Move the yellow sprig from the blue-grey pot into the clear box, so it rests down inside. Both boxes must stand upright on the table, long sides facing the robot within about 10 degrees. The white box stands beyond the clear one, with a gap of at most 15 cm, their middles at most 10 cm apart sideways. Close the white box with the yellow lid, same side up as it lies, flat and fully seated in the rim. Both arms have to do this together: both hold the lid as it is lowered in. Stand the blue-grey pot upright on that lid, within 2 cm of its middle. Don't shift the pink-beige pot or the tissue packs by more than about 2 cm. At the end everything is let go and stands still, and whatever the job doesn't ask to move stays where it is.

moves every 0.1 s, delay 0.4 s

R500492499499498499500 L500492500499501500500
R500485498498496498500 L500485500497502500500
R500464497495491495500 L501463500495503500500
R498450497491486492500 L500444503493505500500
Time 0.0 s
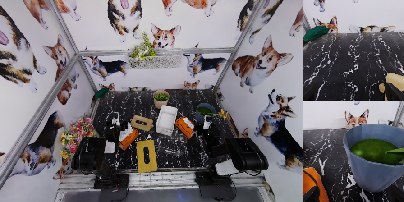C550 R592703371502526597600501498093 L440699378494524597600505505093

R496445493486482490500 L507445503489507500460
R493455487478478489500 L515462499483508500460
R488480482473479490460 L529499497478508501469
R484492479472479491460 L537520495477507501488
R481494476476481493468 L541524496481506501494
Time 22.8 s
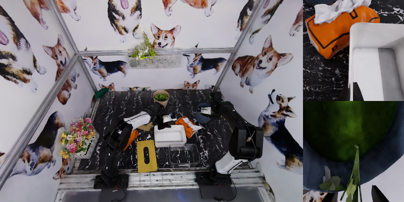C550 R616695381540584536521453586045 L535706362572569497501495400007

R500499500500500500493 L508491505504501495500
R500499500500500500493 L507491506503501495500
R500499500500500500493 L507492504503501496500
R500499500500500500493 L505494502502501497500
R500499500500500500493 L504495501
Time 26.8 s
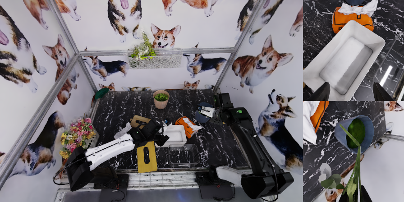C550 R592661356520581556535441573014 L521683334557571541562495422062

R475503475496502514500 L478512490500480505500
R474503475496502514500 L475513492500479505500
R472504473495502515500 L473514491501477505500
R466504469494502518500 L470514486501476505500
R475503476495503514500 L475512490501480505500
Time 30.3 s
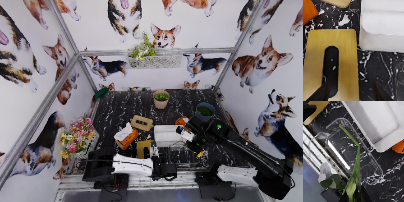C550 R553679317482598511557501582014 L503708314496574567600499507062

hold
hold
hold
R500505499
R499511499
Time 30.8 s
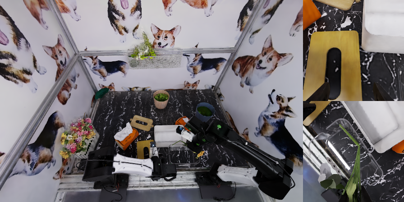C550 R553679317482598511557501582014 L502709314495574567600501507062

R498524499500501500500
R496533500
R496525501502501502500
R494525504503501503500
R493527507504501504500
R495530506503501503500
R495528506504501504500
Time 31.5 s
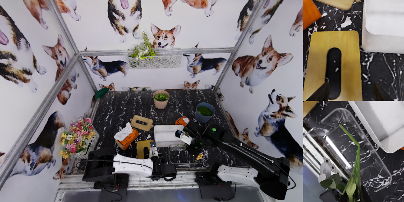C550 R554690314486599507557502582014 L502709314494574567600501507062

R493522508505501506500
R492518508505501507500
R494517507504501505500
R495514506503501505500
R495509506503501506500
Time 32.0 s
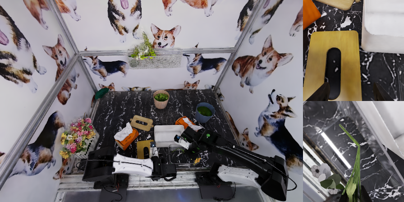C550 R553702314484598508557502582014 L503709314495574567600501507062

R495507505503501506500
R495505505503500506500
R496505505502500506500
R496505505502501506500
R497505505502500506500
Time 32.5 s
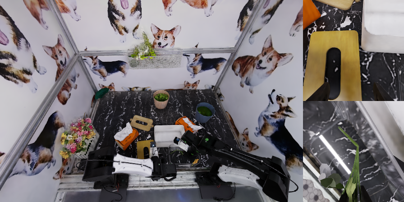C550 R552709314480597511557503582014 L503709314495574567600501507062

R497502504502500505500
R498500504502500503500
R498499503
R499498503
R500498503
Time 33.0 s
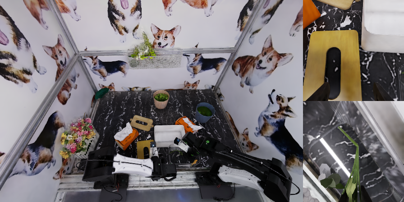C550 R551712315474596512558505581014 L503709314495574567600501507062

R500498503
R499498503
R500499503
R500499502
hold
hold
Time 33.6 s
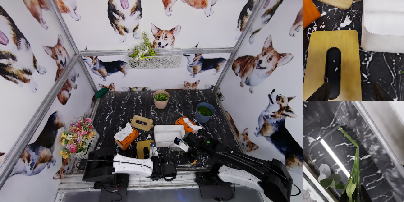C550 R551712315473595513558505581014 L503709314495574567600501507062

hold
hold
R499500500500499500518 L499509500500499499500
R500500500500500500518 L499519501500498499500
R500493500500500500511 L499532501499497498500
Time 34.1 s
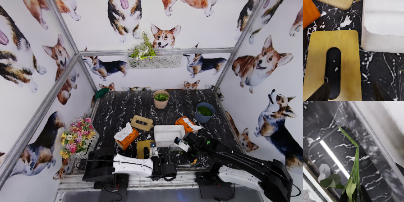C550 R551712316473595514558505581014 L503709314495574567600501507062

R500487500 L501542501499496497500
R500486500 L503535501499496497500
R499472501 L505524501500497496500
R500461500 L508514502500497494500
R501459499 L505512502501497495500
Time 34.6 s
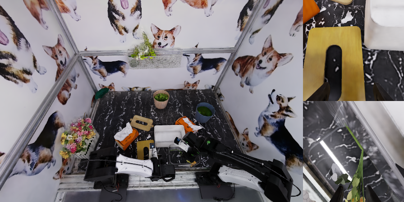C550 R551712316473595514558505582030 L501717314493574567600502507062

R503458503500498501529 L502510502500497498500
R507461505499495500529 L501507502500497499500
R507470505498495500515 L501504502
R506477514499490502500 L500503502
R506484521500485504500 L500503502
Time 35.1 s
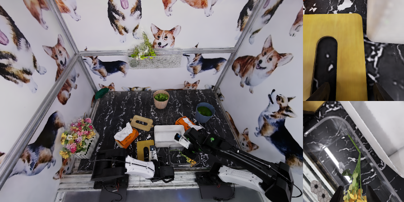C550 R549699318470594516557504582044 L502723314495575566600500508062

R505488518500486504500 L500503502
R500487522503481507500 L500503501
R497485525504478510500
R497487523503482509500
R496485527504479511500 L502499500
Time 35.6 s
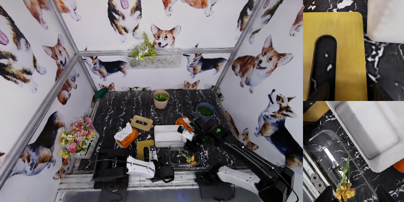C550 R554690327466593516554505584059 L502724314494575566600500509062

R495483529506477512500
R496485526505481511500
R496486525505480511500
R495486523504480511500
R496485524503482511500
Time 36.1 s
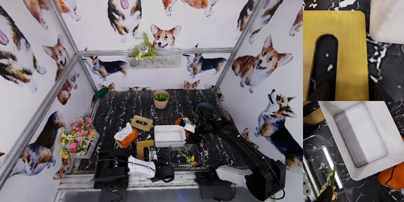C550 R555687338454588511535506593059 L501724314494575566599499511062

R497487520503484510500
R496489512502485509500
R496490509500487508500
R497491507499490507500
R497492504498492507500
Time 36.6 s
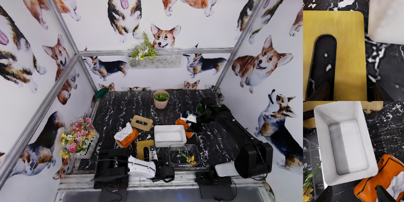C550 R556684352443582508516501599059 L502724314494575566599499511062

R497493501497493506500
R497493501497494505500
R497494502497495505500
R498494502497495505500
R498495501496496505500
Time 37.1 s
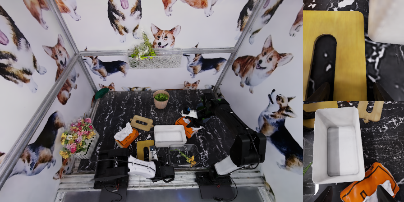C550 R556682357438578505505498600059 L502724314494575566599499511062

R497495499496497504500
R497496496495498503500
R497496495495499503500
R497497495495499503500
R497497495494500503500
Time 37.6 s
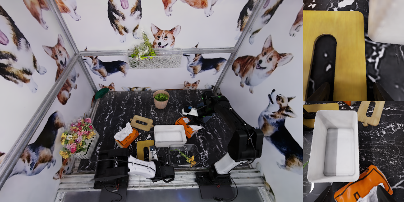C550 R556681360436576503499496600059 L502724314494575566599499511062

R497497495494500502500
R498498496495500502500
R498498497497500501500
R499499497
hold
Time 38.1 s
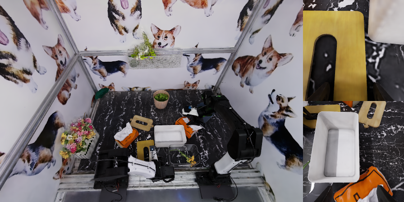C550 R556680359435576501498498600059 L502724314494575566599499511062

hold
hold
hold
L500500500500500500466
L500500500500500500466
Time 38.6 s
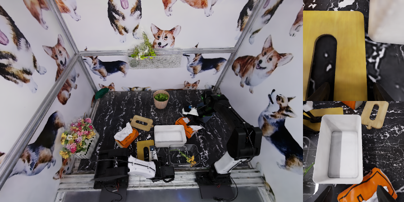C550 R555680358434575498498501600059 L502724314494575566599499511062

L500500500500500500483
L500501500500500499488
L500500500500500499488
L500500500500500499488
L499497500
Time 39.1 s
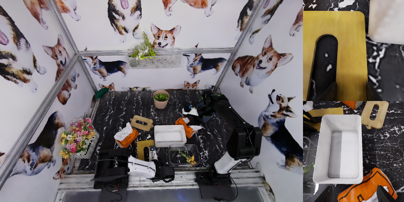C550 R555680358434575498498501600059 L502724314494575566599499511041

L498493500
L495482499
L492471498
L490453499
L490441499
L489434500501501501490
L486432501501502503490
L486443503501507505490
L488454505501511506490
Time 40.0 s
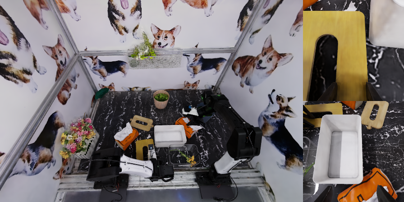C550 R555680358434575498498500600059 L501716313495575566599497511041

L494470509502518506490
L503479512502523505490
L511483513502527503490
L515487513502529502490
L519489512502531502490
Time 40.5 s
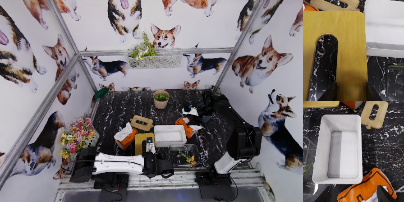C550 R555680358434575499498500600059 L500693315501575566600496503041

L522489512502532500490
L525490512502532499490
L527490511503533498490
L529491511503533497490
L529491510503534496490
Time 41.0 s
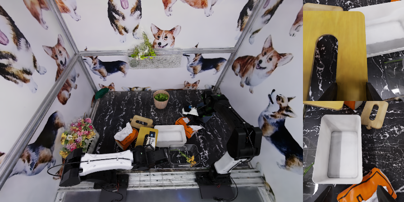C550 R555680358434575499498500600059 L502690320516577562597500474041

L530490511504534495490
L531489510504534494490
L532488510504534493490
L533490510504534493490
L534490510504534493490
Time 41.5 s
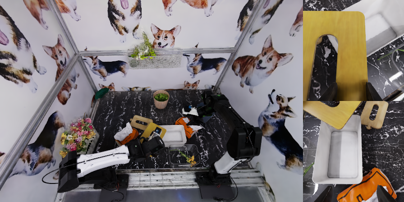C550 R555680358434575499498500600059 L507691326533579551583502444041

L535486510505535492490
L536480512506535491490
L537477513507535489490
L535479512506534489490
L531483509506531490490
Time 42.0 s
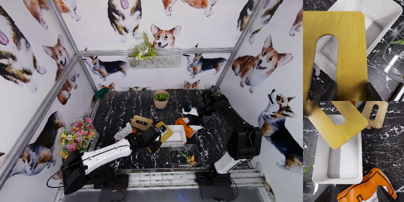C550 R555680358434575499498500600059 L512694330547582533559499419041

L526484506506526491490
L522486503506523491490
L518487502505520492490
L517489504504519492490
L516490504504517492490
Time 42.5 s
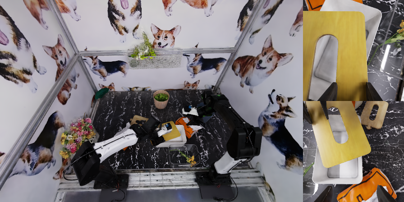C550 R555680358434575499498500600059 L520694335558580515530496405041

L515490504504516492490
L514489502504515492490
L513487502504512493490
L512485502504509493490
L511485501504506493490
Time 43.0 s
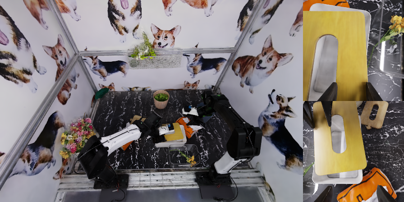C550 R555680358434575499498500600059 L523696336561579504513496401041

L511486502503505493490
L510486502503504493490
L510486502503504493490
L509487503503503494490
L508489503503502494490
